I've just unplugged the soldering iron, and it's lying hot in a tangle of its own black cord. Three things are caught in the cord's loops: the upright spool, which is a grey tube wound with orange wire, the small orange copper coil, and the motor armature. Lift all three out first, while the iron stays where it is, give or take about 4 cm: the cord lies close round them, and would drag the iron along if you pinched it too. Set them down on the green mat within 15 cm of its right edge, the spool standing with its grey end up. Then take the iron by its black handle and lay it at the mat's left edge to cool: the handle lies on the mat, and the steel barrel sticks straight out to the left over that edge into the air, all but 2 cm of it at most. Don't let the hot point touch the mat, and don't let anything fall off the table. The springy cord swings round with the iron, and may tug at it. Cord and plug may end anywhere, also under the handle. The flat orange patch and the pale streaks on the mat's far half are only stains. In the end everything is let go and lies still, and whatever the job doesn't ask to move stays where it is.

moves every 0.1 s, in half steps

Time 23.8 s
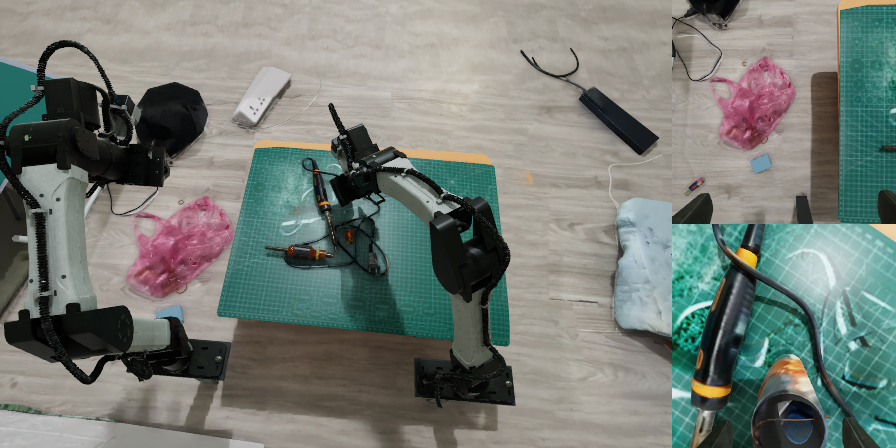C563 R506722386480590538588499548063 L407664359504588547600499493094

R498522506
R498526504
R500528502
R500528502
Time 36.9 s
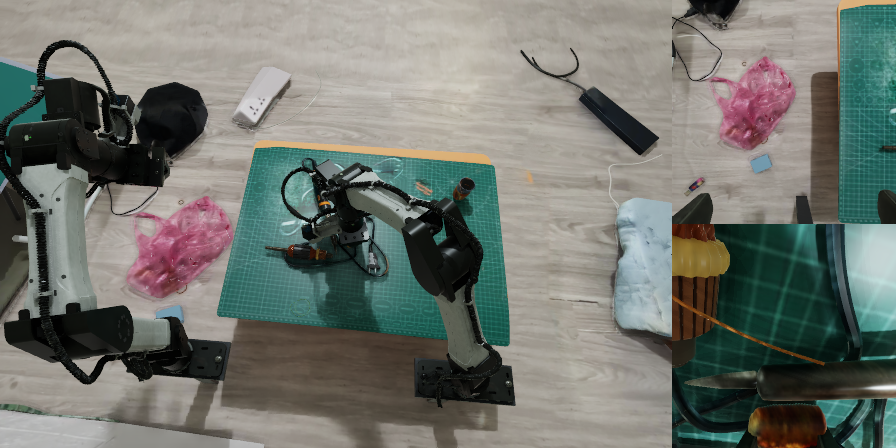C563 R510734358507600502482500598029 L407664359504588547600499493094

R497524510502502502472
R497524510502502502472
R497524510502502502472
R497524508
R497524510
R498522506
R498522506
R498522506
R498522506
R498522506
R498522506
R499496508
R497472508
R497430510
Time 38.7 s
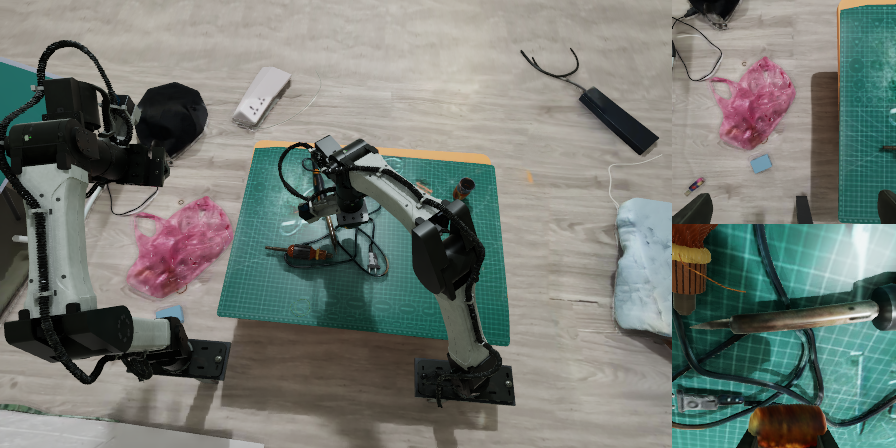C563 R510719364504600505487496599029 L407664359504588547600499493094

R617418485496556506490
R629434484503566512490
R625444487507570514490
R610454498511570519490
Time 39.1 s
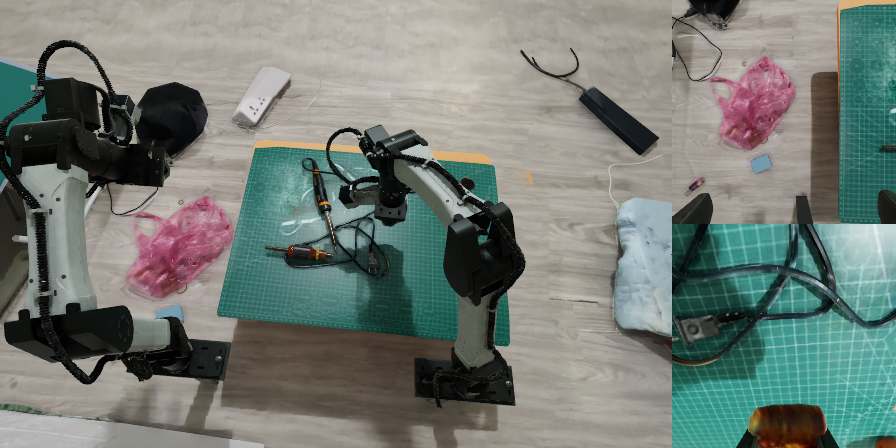C563 R533715363507600501520498598029 L407664359504588547600499493094

R597460511516570521490
R593464515518570523490
R594462517520570523490
R592462517522570522490
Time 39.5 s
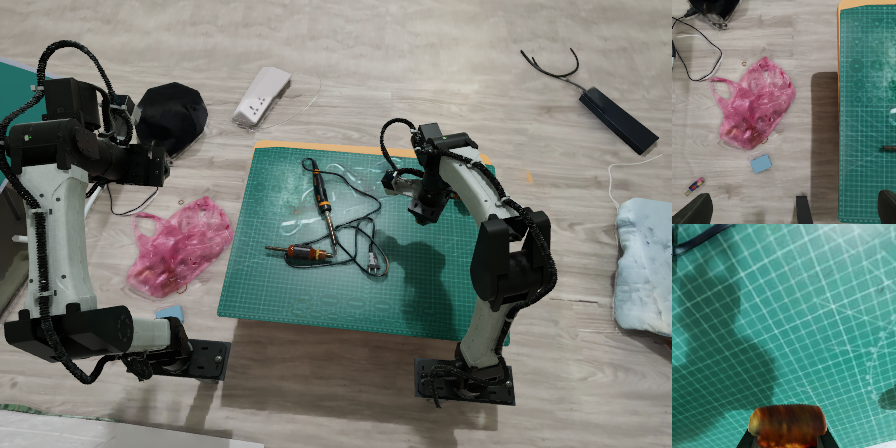C563 R553715363503600502554497584029 L407664359504588547600499493094

R592460519524570522490
R592462521524570522490
R592464523524568520490
R584490526523564518490
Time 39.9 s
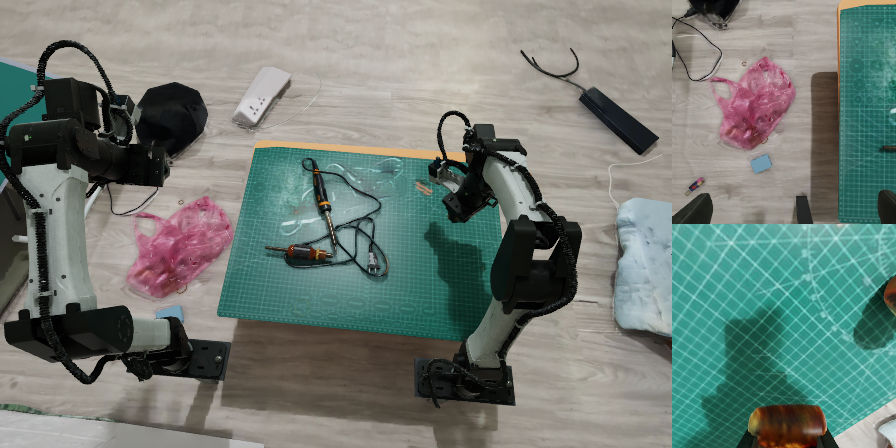C563 R572716364499600506581497558029 L407664359504588547600499493094

R576514528523558516490
R542544531521540514490
R515562539521524510490
R495566542519510509490
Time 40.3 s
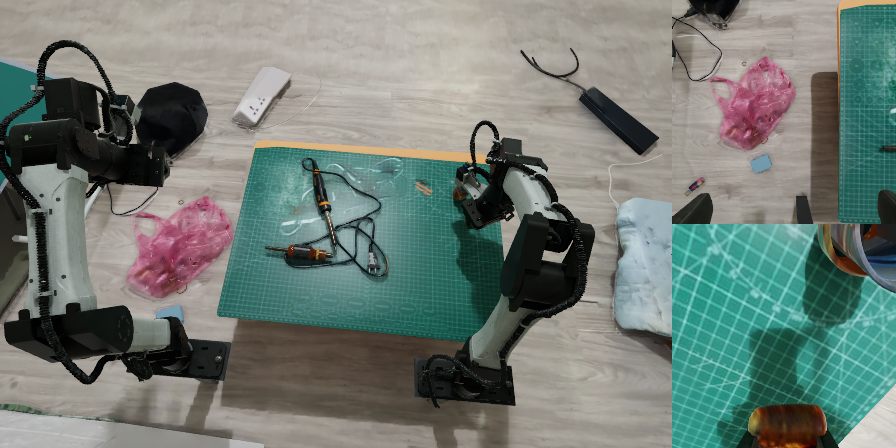C563 R582726364498600509592498540029 L407664359504588547600499493094

R487568541515504509490
R487546539515504509490
R487526535517502507490
R488510527512504505490
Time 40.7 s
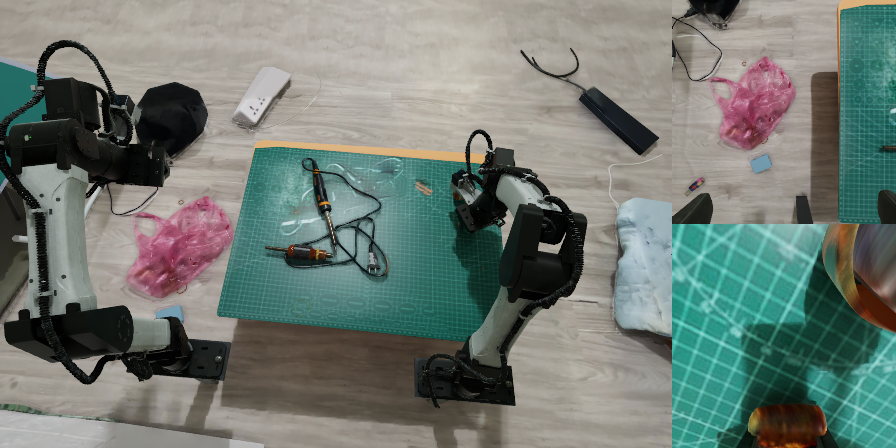C563 R581735368497599513592498540029 L407664359504588547600499493094

R491506515508502505490
R491502509504502504490
R490502505
R488500503
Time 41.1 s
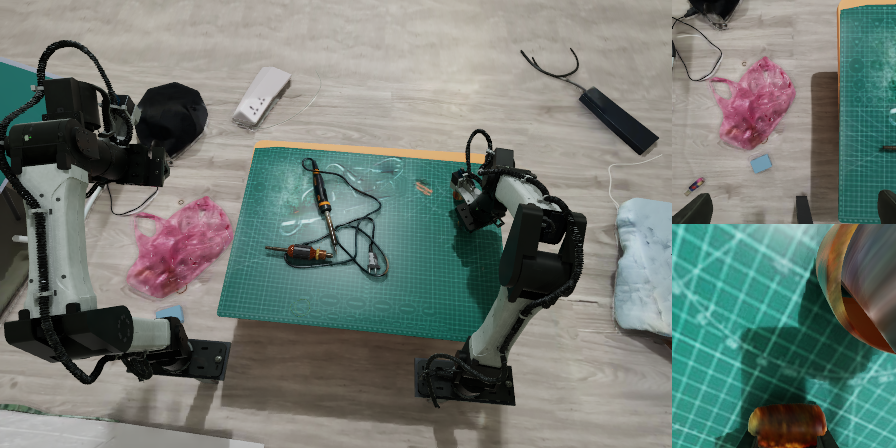C563 R581735369497599515592497539029 L407664359504588547600499493094

R490500503
R490500503
R490500503
R490500503
R490500503
R490500503
R490500503
R494500500500502502514
R498500500500500502505
R500500500500500500514
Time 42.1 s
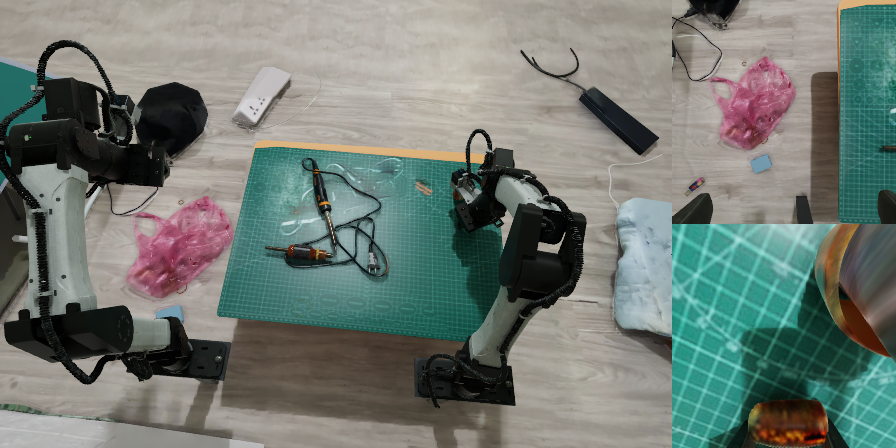C563 R581735369497599516592497539038 L407664359504588547600499493094

R502498498500498500507
R502474496500498500516
R499452492498498500511
R499408490500498500506
